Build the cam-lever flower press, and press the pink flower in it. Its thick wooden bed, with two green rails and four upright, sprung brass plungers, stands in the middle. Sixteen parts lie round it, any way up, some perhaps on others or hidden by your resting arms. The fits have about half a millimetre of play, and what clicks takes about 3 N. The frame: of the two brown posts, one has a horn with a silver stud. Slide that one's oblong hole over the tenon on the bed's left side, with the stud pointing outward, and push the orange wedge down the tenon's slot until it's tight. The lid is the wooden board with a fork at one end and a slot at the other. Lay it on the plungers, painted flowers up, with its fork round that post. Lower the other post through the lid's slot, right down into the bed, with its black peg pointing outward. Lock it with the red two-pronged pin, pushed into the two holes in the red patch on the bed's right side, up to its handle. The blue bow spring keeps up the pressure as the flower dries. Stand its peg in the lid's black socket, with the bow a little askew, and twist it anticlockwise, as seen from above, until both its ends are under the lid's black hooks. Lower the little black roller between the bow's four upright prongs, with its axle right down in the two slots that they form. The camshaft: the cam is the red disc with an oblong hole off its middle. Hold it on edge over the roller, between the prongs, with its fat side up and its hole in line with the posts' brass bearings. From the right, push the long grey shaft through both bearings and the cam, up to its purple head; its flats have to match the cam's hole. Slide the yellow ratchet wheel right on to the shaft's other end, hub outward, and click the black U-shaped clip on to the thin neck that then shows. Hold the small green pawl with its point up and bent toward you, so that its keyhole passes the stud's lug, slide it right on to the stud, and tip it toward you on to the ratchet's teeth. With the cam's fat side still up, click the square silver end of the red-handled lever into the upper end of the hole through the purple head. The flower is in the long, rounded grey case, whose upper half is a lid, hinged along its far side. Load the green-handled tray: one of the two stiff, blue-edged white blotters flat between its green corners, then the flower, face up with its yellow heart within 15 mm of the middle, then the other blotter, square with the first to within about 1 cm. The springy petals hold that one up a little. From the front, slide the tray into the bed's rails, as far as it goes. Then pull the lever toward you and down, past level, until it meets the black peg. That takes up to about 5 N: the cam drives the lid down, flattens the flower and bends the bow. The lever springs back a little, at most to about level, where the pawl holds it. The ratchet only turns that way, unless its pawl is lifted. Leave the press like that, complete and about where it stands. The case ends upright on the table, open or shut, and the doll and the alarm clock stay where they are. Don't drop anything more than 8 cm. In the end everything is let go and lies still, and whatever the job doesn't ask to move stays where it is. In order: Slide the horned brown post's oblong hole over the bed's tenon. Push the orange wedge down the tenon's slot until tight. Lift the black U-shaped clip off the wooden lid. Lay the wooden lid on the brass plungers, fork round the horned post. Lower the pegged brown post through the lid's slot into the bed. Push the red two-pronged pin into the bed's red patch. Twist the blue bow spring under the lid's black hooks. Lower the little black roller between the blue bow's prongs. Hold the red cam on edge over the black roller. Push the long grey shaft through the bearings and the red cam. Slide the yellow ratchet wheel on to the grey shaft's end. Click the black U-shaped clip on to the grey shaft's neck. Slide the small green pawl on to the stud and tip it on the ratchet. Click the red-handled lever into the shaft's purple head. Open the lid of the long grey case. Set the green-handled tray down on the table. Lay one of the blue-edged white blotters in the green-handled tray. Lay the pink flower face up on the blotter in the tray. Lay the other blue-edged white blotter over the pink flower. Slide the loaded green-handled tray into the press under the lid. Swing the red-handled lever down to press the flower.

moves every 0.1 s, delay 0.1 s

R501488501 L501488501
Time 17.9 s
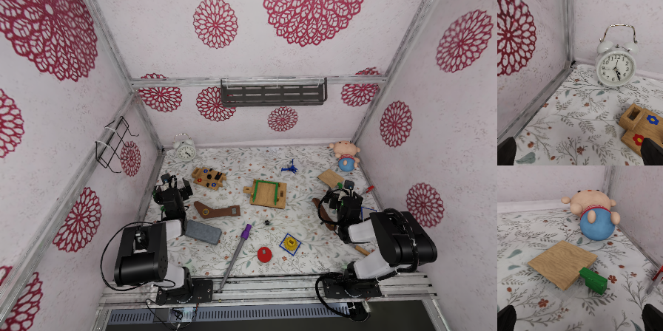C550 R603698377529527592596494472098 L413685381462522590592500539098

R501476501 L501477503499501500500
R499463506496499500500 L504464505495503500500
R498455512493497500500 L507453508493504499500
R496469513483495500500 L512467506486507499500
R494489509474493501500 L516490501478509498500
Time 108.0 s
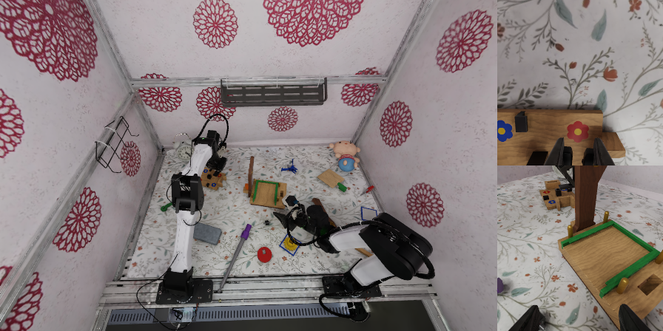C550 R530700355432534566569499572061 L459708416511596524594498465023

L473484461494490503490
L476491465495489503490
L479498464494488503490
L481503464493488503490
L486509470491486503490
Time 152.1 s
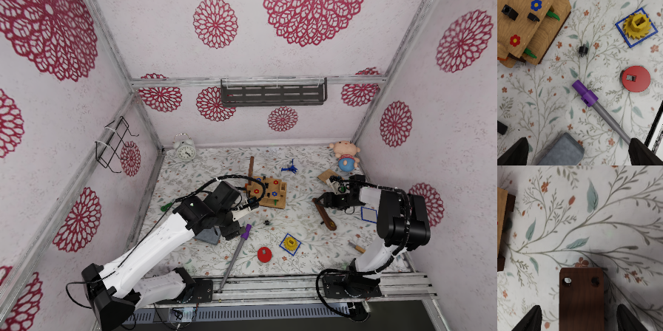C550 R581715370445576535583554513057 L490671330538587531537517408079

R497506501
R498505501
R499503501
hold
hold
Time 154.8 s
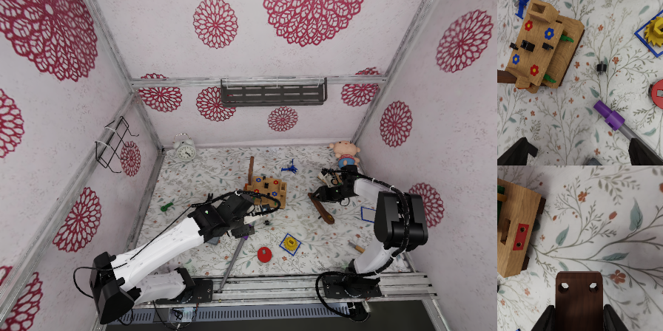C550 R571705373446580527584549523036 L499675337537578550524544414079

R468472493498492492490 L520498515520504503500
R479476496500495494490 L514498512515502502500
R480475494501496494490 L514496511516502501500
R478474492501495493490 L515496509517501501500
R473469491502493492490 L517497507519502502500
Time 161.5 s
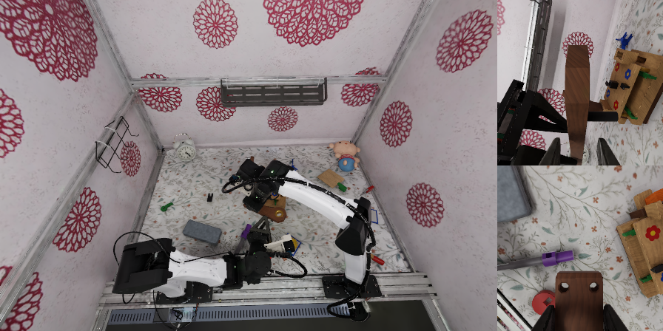C550 R501674345477595519556497583036 L514671331528508596519597487029

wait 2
L501500505
L502500510
L502500509
L503500508501500500500
L504499507
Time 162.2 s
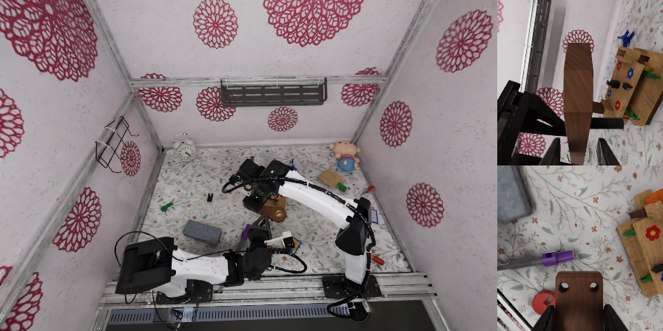C550 R501674345477595519556497583036 L514671334527508596519597487029

L503499508
L503498508
L503498508
L504499508
L503499506
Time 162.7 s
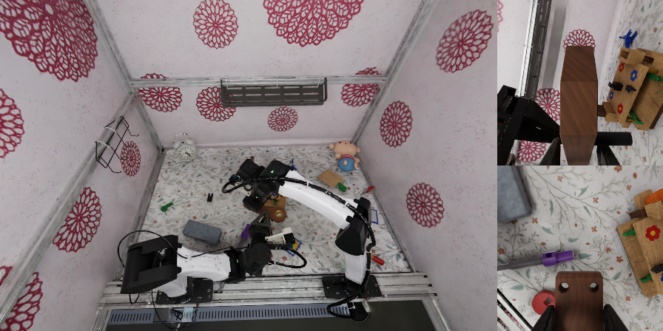C550 R501674345477595519556497583036 L514671337526507596519597487029

L503499503
L502499500
hold
hold
hold
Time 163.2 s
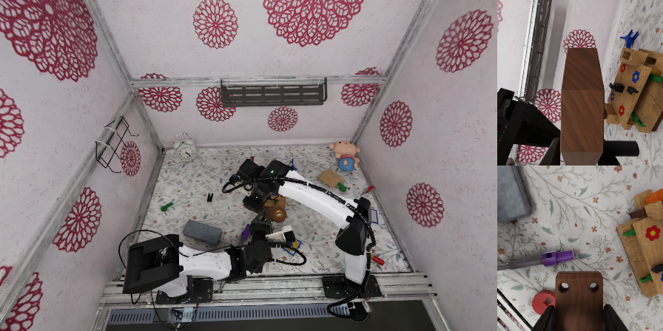C550 R501674345477595519556497583036 L515671338527507596519597488029

L500500500500500500471
L500500500500499500471
L500500500500499500487
L500500500500500500487
L501500500500500500487
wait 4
R500500500500500501526
R500500500500500501526
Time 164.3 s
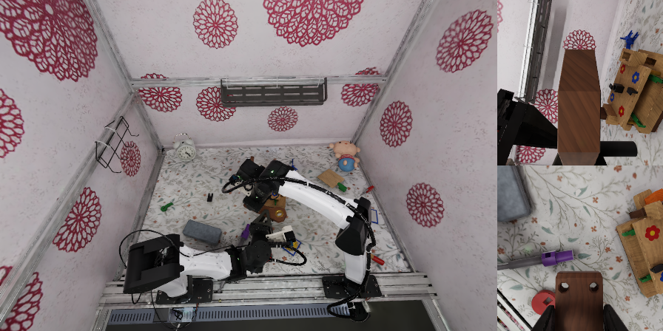C550 R501674345477595519556497583038 L515671338527507596519597488015

R500500500500500500523
hold
R499498500 L499497500
R499498500 L499497500
R501491499 L499498500
R503484498 L499498500
R505477497 L499498500
R507476495 L499498500
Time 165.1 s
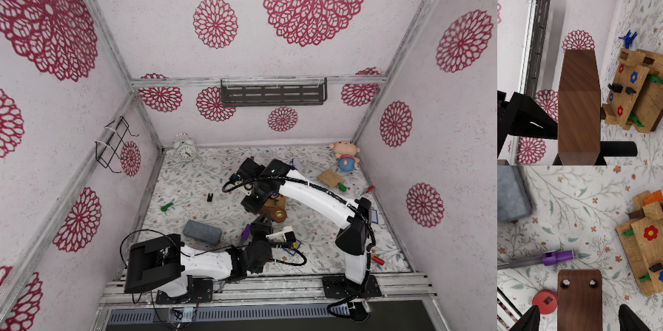C550 R501670345476595520556497583060 L515672338527508596518597487015

R507485495 L499498500
R506495495 L499498500
R505501497498500498500 L499498500
R503502498 L499498500
R502502499
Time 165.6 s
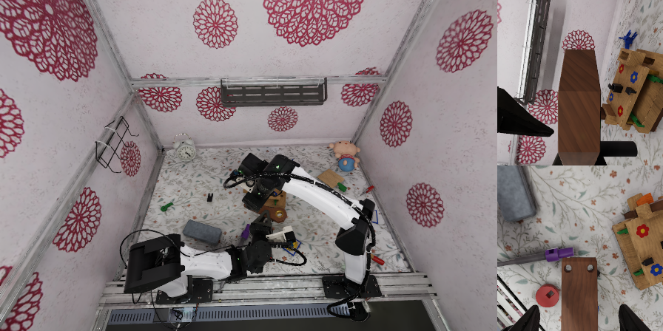C550 R502666344475595520556497583060 L515672338527507596519597487015

R502502498
R502502498
R501501499
hold
hold
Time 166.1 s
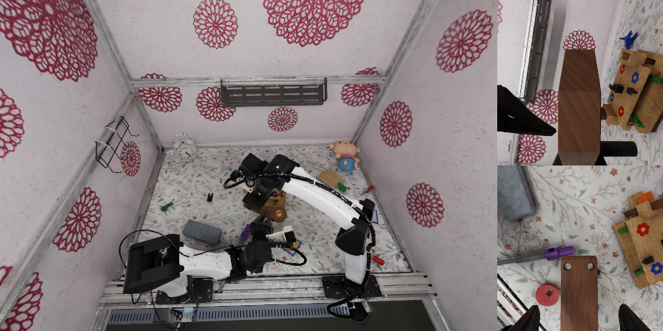C550 R502666344476595519556497583060 L515671338527507596519597487015

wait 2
R509499508500502501500
R518498517500505502500
R529497524501507504500
R534494529502508505500
R531492527503507506500
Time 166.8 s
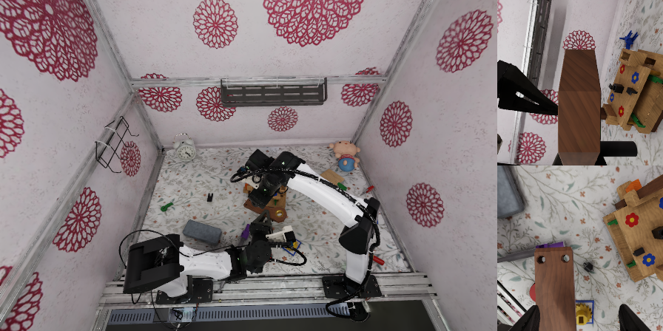C550 R511667350477595519562499578060 L515671338527507596519597487015

R529492526504506507500
R530496524504506506500
R533497524504507506500
R520496517504504505500
R520496516505504505500 L504498503499500497490
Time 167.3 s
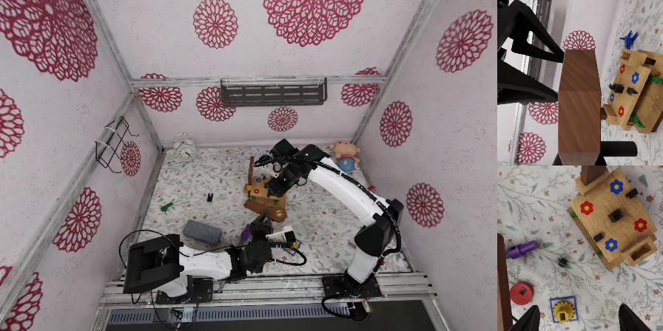C550 R526665359475594525572501569060 L515671338527507596519597487015

R524497516505504505500 L508496505497499495490
R533499518505506505500 L511494508496499492490
R525497516505505504500 L511495506497499493490
R524496515506505504500 L513498509496499492490
R525498513506504505500 L517500512494499492490
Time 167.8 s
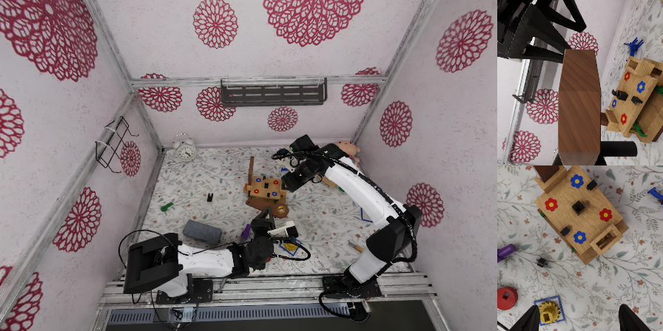C550 R538664364474591531578501562060 L517668340526506596528595486015

R534501513506506505500 L521498516492499489490
R527499513505505504500 L517500511494500491490
R525498512506505504500 L516502511493500491490
R526499510507504504500 L517504512492499491490
R535502508507506504500 L520500517491499489490
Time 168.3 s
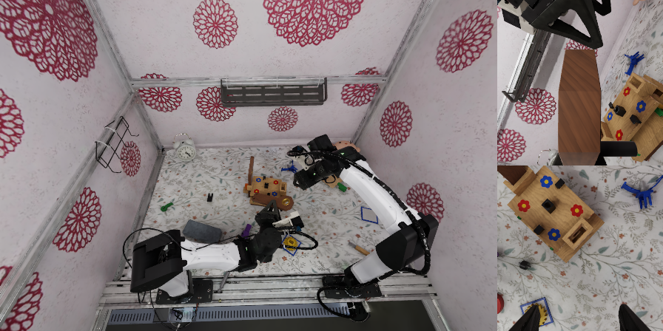C550 R550666366474589536584503554060 L523664345526509596541589481015

R527499509506505503500 L516501512493499491490
R525499508507504503500 L514503512493499491490
R527502507508505503500 L515505514492499490490
R534505504507506503500 L517502517491498488490
R538502504508508502500 L519497522489497484490
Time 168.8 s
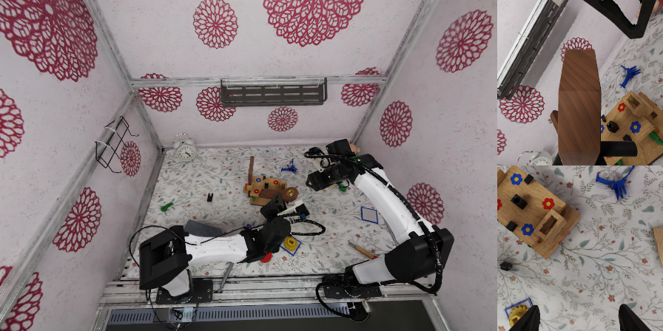C550 R566668367476587543590503544060 L528660351525511596555580476015

R534501505509506502500 L520496524488497482490
R519501505507503502500 L519497526487496480490
R507500506505500501500 L517501527486496480490
R499498508504498501500 L515505526485496480490
R496499506504497501500 L514507526485495480490
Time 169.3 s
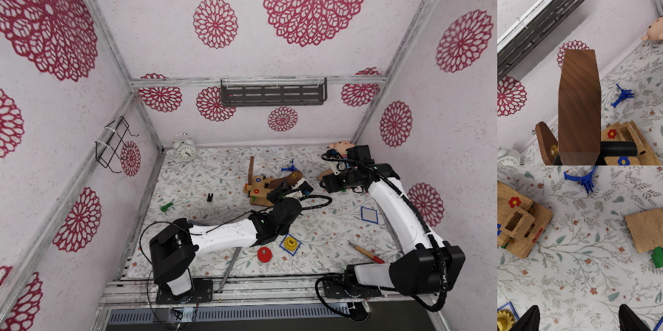C550 R575668367479584550593502536060 L534653362524516596577558471015

R497500505503498500500 L512510526485495480490
R497500505503498500500 L511513526485494480490
R498500504 L509519526485494480490
R498500503 L508522527485493480490
L507530526485493480490
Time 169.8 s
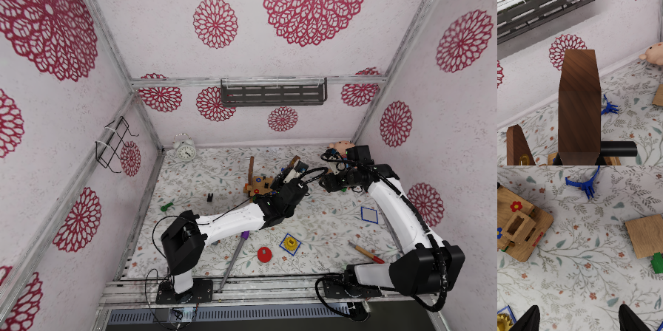C550 R575668368478583552593501538060 L537653373522523595591529472015

L507534526486492480490
L505530518489494486490
L505530514490495489490
L505527512492496490490
L505522511494496491490
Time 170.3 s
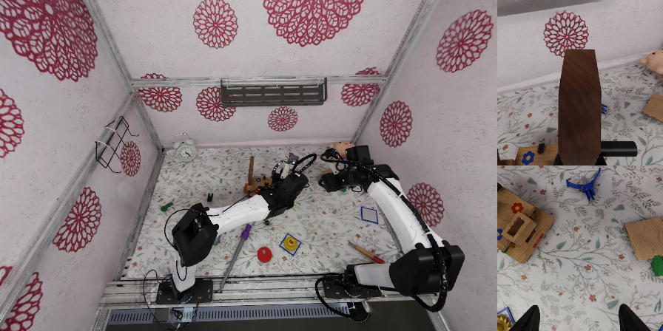C550 R575668368477582552592501538060 L538661380520530593597507476015

L504523509495497494490
L504521507497497496490
L504519506498498497490
L503517505498498498490
L502519504
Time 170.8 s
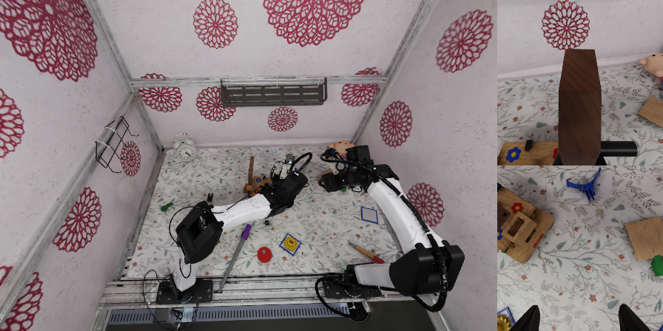C550 R575668368477582552592501538060 L538665382520532593598499479015

L501521503
L501524503
L500528503498499503490
L500527502498499503490
L500524502498499503490
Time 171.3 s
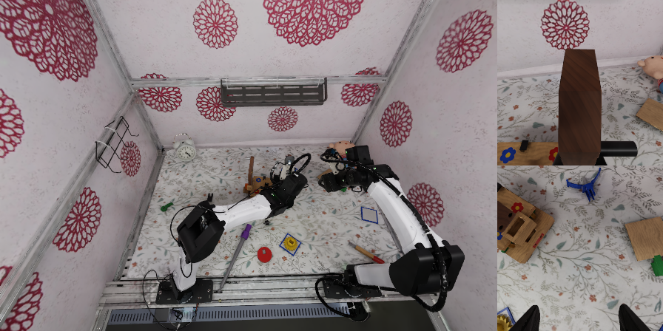C550 R575668368477582552592501538060 L538668382521531593598498479015

L500520502498499503490
L500517502498499503490
L500517502498499503490
L499516502498499503490
L499511501
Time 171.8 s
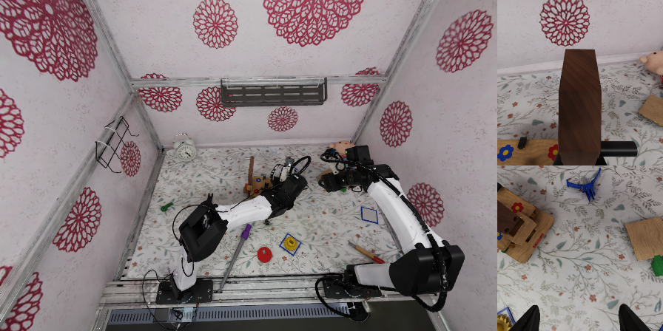C550 R575668368477582552592501538060 L539671383520533592598499479015

L498505501
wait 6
L498499500
L498501500
L498503500
L498504500
L500503500
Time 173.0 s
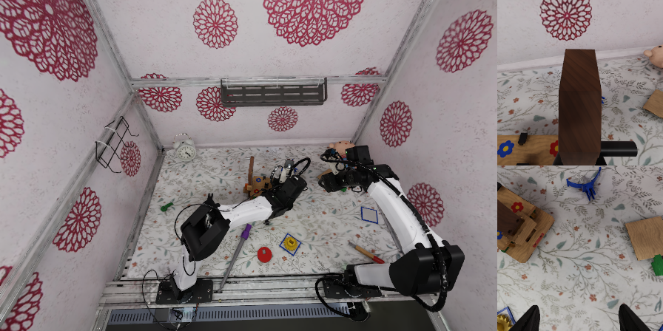C550 R575668368477582552592501538060 L538674383519534592598501480015

L501502500
L501503500
L501505500
L502506499
L502505499
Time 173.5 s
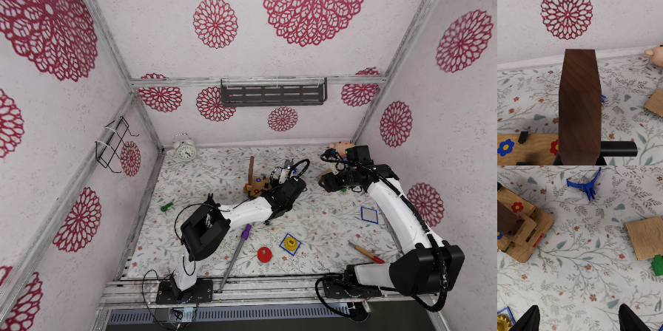C550 R575668368477582552592501538060 L538675383519533592598500480015

L502505499
L502505499
L502505499
L501504499
L501503499
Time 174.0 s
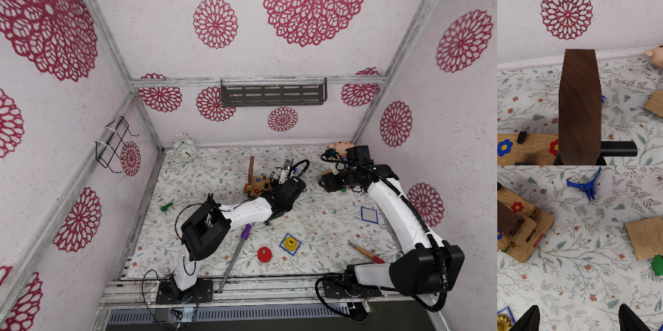C550 R575668368477582552592501538060 L538675383519533592598499480015

L501502499
L501502499
L501502499
hold
hold
hold
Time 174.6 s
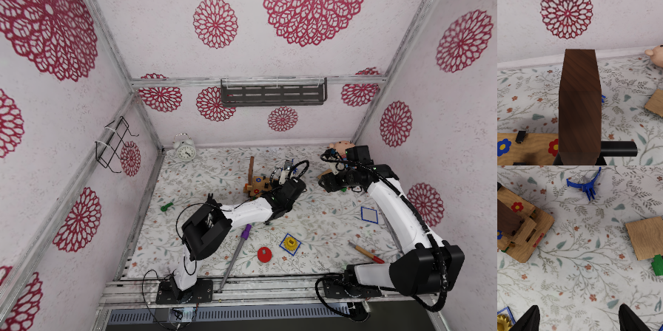C550 R575668368477582552592501538060 L538676383519533592598499480015

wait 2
L501502499
L502505498
L502505498
L502508498
L502508499
L502509499
L502509500
